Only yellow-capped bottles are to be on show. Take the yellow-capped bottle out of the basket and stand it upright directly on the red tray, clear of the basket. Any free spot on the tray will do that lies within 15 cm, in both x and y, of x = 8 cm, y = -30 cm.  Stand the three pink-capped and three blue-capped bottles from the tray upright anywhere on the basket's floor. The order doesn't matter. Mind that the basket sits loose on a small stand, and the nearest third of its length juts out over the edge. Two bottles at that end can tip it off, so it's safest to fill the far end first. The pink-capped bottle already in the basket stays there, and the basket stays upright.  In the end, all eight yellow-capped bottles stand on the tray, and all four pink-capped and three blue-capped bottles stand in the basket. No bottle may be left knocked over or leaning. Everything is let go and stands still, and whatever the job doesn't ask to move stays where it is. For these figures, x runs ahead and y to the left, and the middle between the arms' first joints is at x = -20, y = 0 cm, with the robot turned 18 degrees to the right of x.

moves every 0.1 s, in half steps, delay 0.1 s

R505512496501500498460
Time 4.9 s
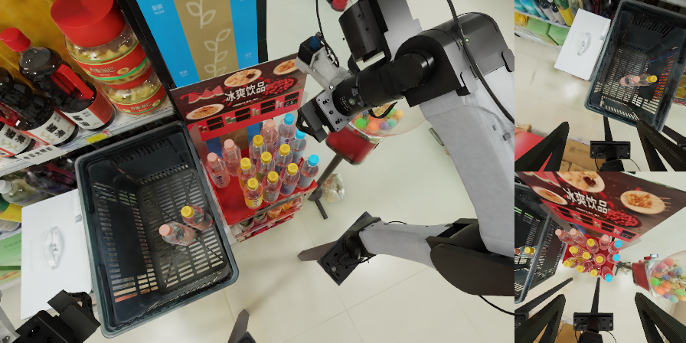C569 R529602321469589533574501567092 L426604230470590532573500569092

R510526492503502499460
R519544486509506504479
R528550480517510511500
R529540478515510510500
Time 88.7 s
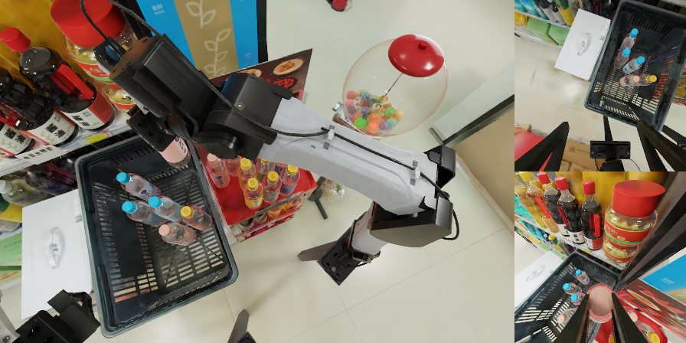C569 R448590314430554547556500583028 L426604230470590532573500569092

R459474482506494516490
R470486487506496513490
R467504492504498512490
R476514489504498505490
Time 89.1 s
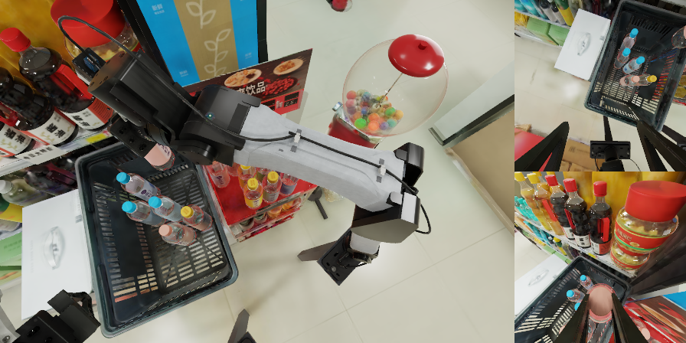C569 R440592314427551545553501585028 L426604230470590532573500569092

R473540490
R469546492
R467546495503498507490
R481526492503498507490
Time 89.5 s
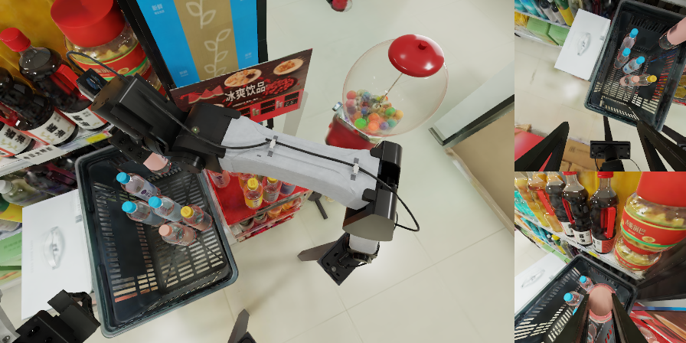C569 R434603314427552545553501585028 L426604230470590532573500569092

R483530493503498507490
R477530495503498509490
R472540496503500509490
R482530495
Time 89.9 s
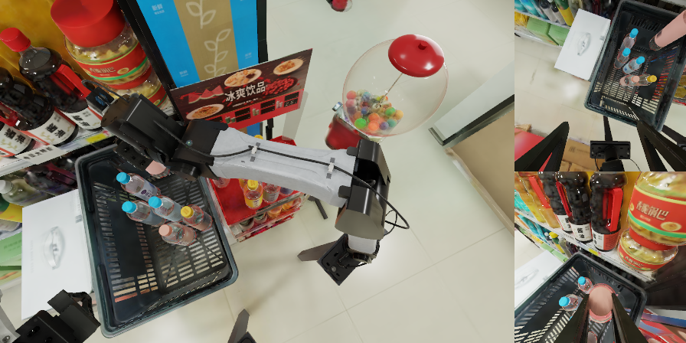C569 R430613315426551544552501585028 L426604230470590532573500569092

R483538493
R479536496503500507490
R472538498503500509490
R482526495503500507490
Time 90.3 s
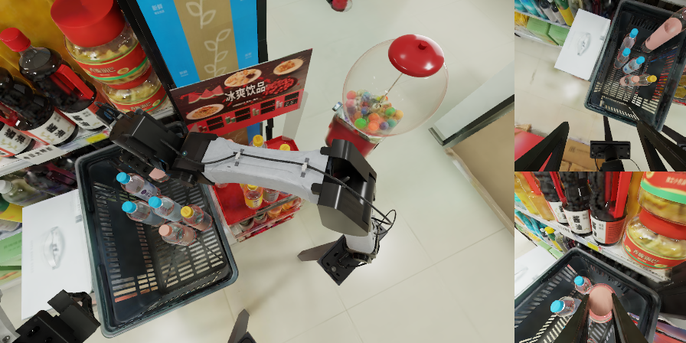C569 R426625317427552544552501585028 L426604230470590532573500569092

R484534494503500507490
R482536495504500508490
R475542498503500509490
R482528495503500507490
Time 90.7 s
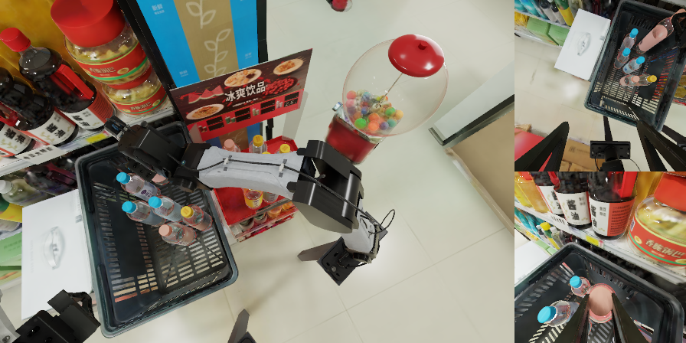C569 R423636318426551544552501585028 L426604230470590532573500569092

R487536494
R484536494503500507490
R482540495504500508490
R491546492501498503490
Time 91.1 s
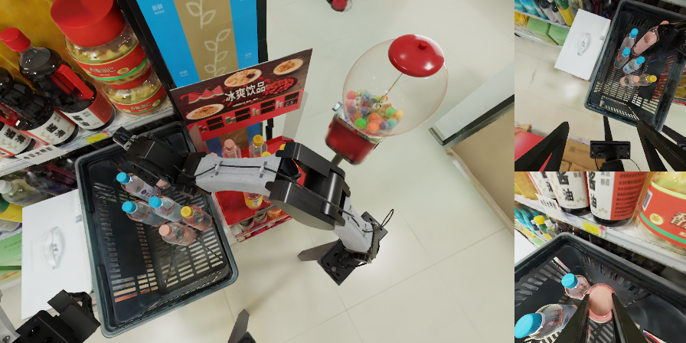C569 R421648318426551544552501585028 L426604230470590532573500569092

R501544488500498500490
R503530488500498500490
R499512490501500503490
R496494492
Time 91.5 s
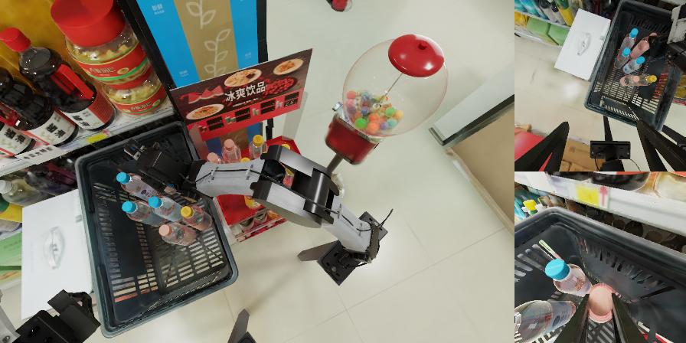C569 R422660318428555543552500586028 L426604230470590532573500569092

R498498492502500504490
R501504491502500501490
R502510489501500498490
R505516489
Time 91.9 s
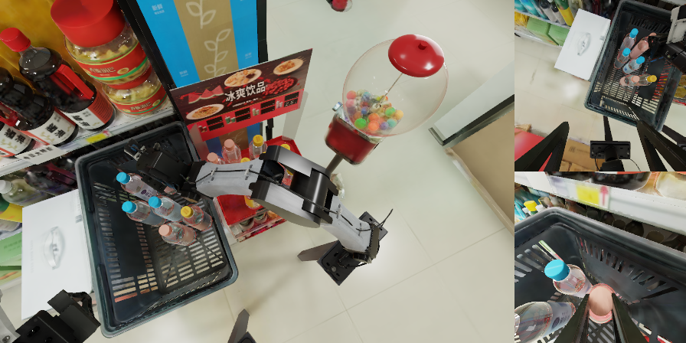C569 R421660318428554543552501586028 L426604230470590532573500569092

R506520487499500497490
R509526487499500494490
R509532487497500493490
R509530487497500493490
R509530487497500493490
R509530487499500494490
R509530487497500493490
R509532487497500493490
R509530487497500493490
R509530487497500493490
R509530487497500493490
R509530487497500493490
R509530487497500493490
R509530487499500494490
R509530489499500494490
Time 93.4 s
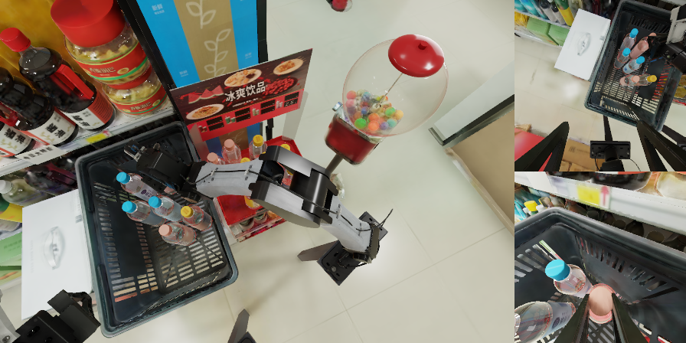C569 R421660318428554543551500586028 L426604230470590532573500569092

R508528491497500493490
R509528494497500493490
R509528494497500493490
R509528494497500493490
R509528494496500492490
R509528494497500493490
R509526494496500495490
R509528494497500493490
R509528494497500493490
R509526494497500493490
R509526494496500495490
R509526494496500495490
R509528494497500493490
R506512492498498496523
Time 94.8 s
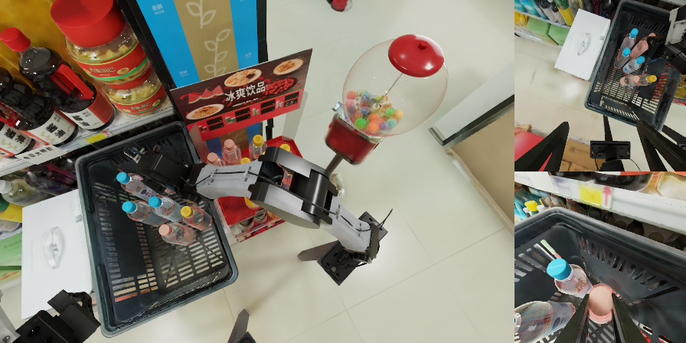C569 R421660317428553544551500586028 L426604230470590532573500569092

R499496490500498500523
R498474489499496504515
R493450488502496508500
R505432482502496508500
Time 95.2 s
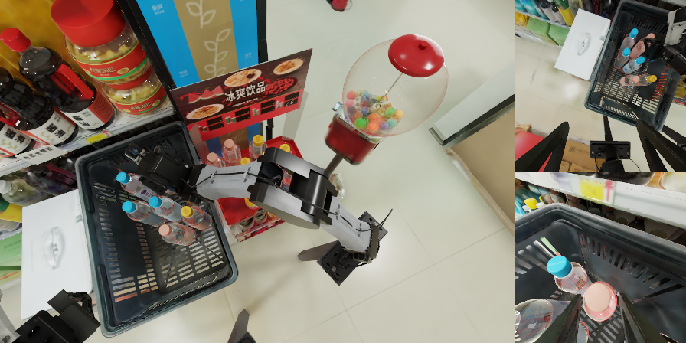C569 R421661316428554543551499586049 L426604230470590532573500569092

R518414473501496506500
R537378469499496504500
R549344473500498507500
R533358483503498514500
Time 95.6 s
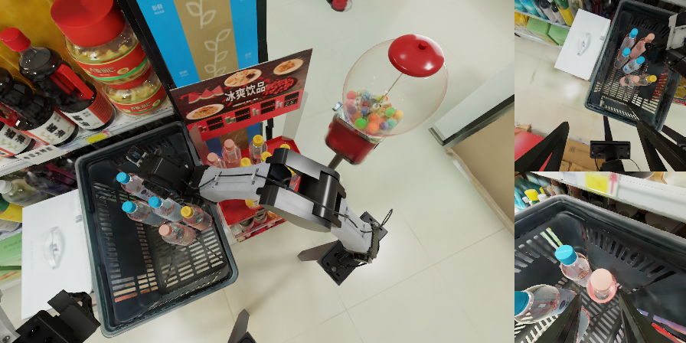C569 R426658312431559541550498587049 L426604230470590532573500569092

R542388494501502513500
R563432499498504503500
R583448505497508498500
R561440509497506505500
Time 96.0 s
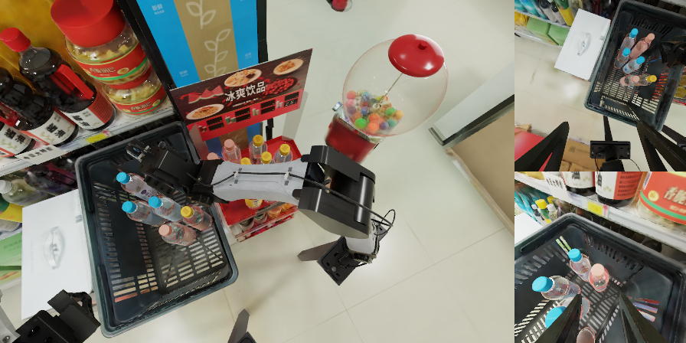C569 R434647310431560541549498587049 L426604230470590532573500569092

R564434516497510508500
R577444522497512505500
R591454522496514502500
R569454519497512505500
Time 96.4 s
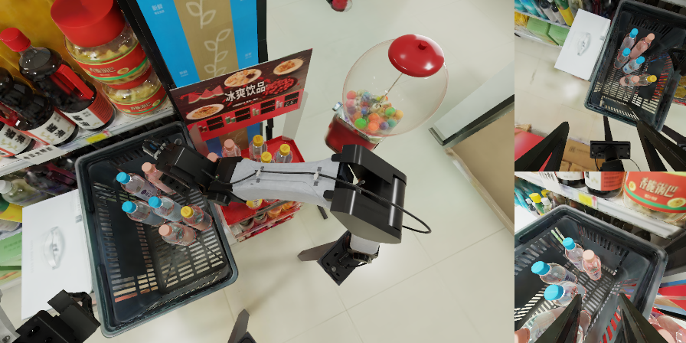C569 R445645310434563542552498585049 L426604230470590532573500569092

R569454522498512506500
R578460523498514503500
R592464527497516501500
R570460525498514506500
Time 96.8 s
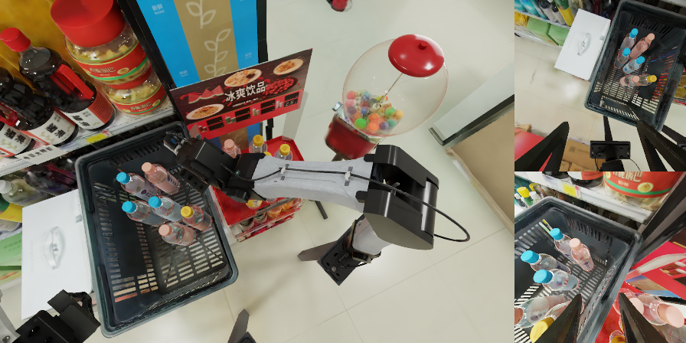C569 R458644313439566544557498582049 L426604230470590532573500569092

R567462525498516506500
R576472526498516503500
R590476531498520503500
R571472528498516506500
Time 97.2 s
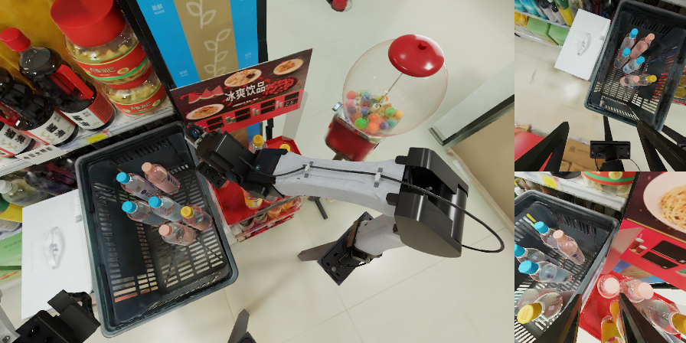C569 R469644316444568547563498578049 L426604230470590532573500569092

R561480531500516507500
R553488533501516506500
R553494533499516504500
R542486530502516508500
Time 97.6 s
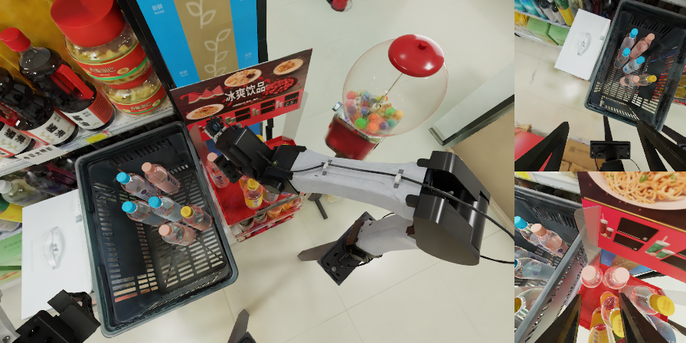C569 R479646320450570550569498573049 L426604230470590532573500569092

R534480528503514509500
R526476522503510509500
R517478521503508509500
R508478520505508511500
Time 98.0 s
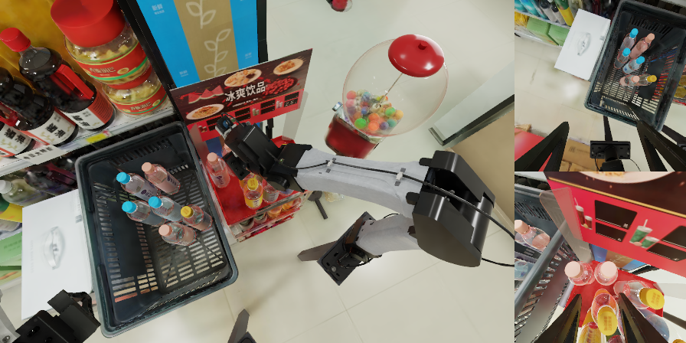C569 R484648323453571552572498569049 L426604230470590532573500569092

R505482518505506511500
R505488518503506507500
R507494519501506506500
R506498521501506506500
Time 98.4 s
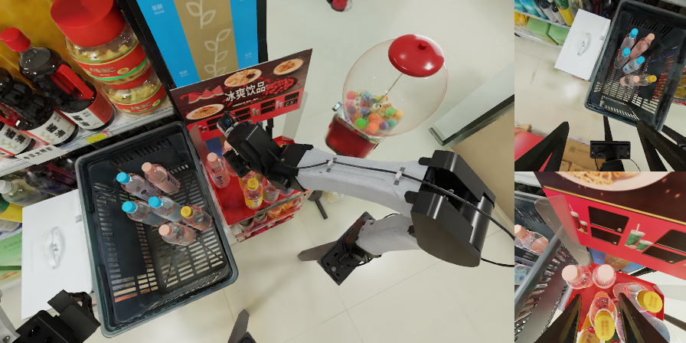C569 R484648325452569553573499568049 L426604230470590532573500569092

R505496518501506506500
R507494512
R506490509
R506488509
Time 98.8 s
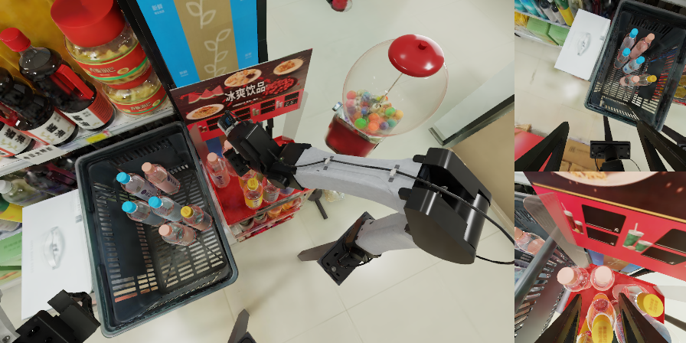C569 R484649326452569554574499567049 L426604230470590532573500569092

R506488509
R504488505
R501488503
R499490502
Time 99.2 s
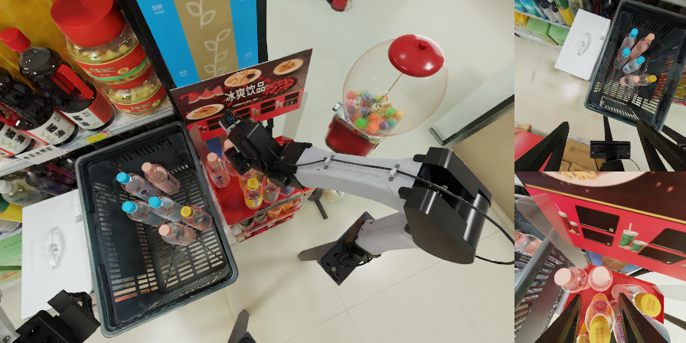C569 R485649327453569555575499566049 L426604230470590532573500569092

R499488502
R500490500
R502490501
R502490501
R500488500
R500488500
R500488500
R500488500
R500488500
R500488500
R500490500
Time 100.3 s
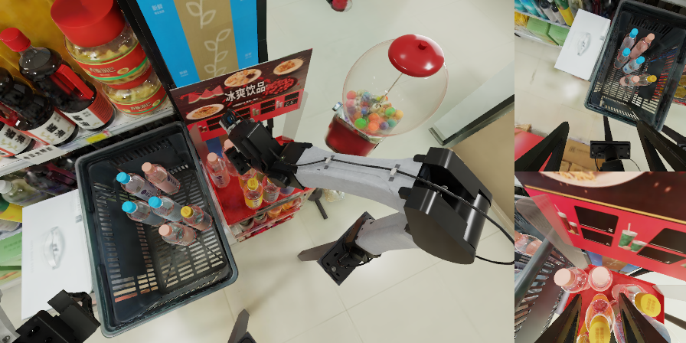C569 R485649327453569555575500566049 L426604230470590532573500569092

R500492500
hold
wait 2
R494508508
R488518514
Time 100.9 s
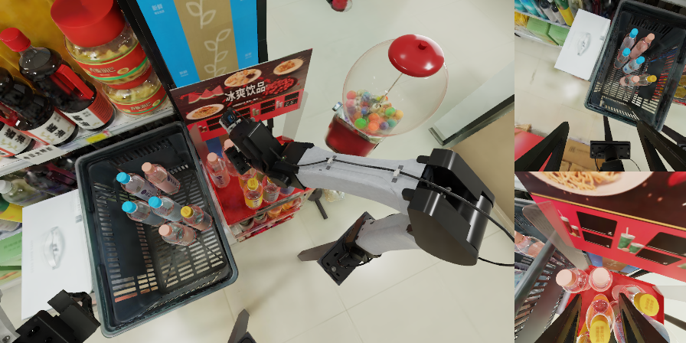C569 R485648327452568555575500566049 L426604230470590532573500569092

R483532518
R483546518
R485546516497498493500
R486534514
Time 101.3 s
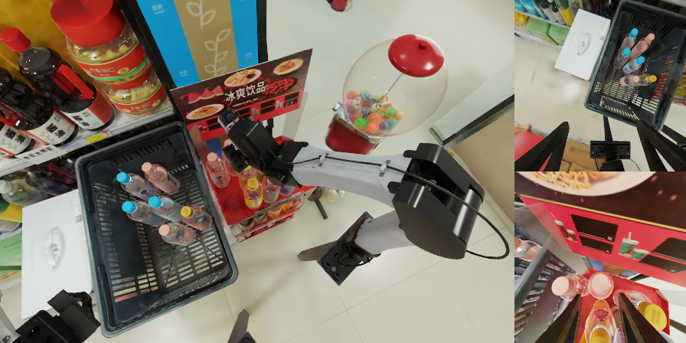C569 R483651330451567556576501565049 L426604230470590532573500569092

R486526514
R488518511
R487516513
R484514513
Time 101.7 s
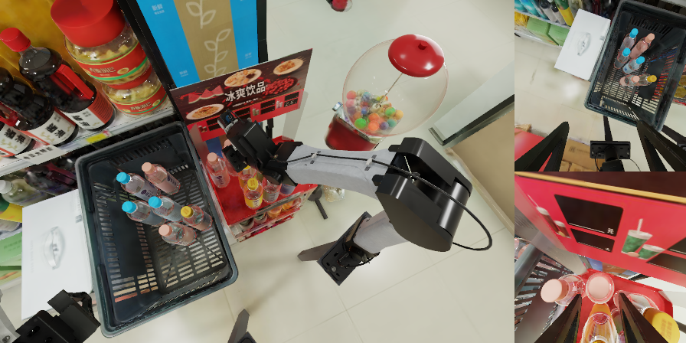C569 R482654331452568555576501565049 L426604230470590532573500569092

R483518515
R481516514
R482510512
R485502512
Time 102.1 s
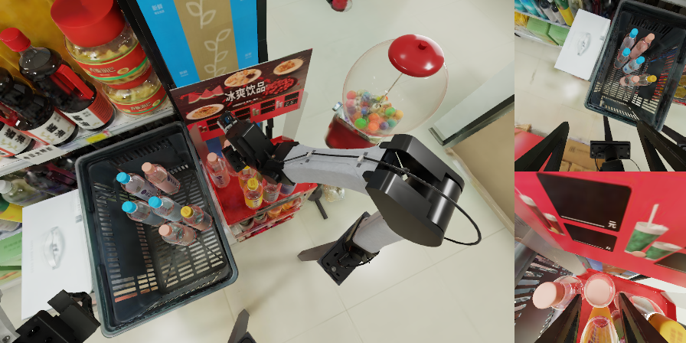C569 R481657332452569555576501565049 L426604230470590532573500569092

R485498512
R485496512
R483496511
R483496511
R485496512
R483496511
R483496511
R483496511
R485496512
R483496511
R488498507
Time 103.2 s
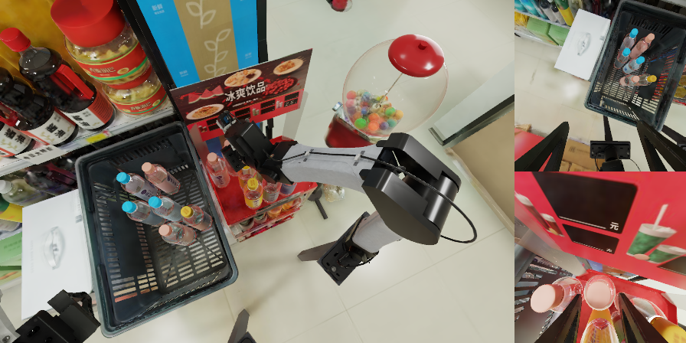C569 R481657332452568555576501565049 L426604230470590532573500569092

R491500506
R491500506
R491500506
R491500506
R491500506
R491500506
R492500504
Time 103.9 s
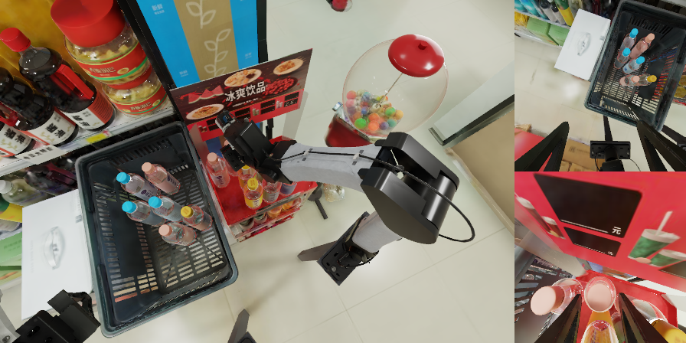C569 R480657333452568555576501565049 L426604230470590532573500569092

R496498502
hold
hold
hold
R497498501502500501462
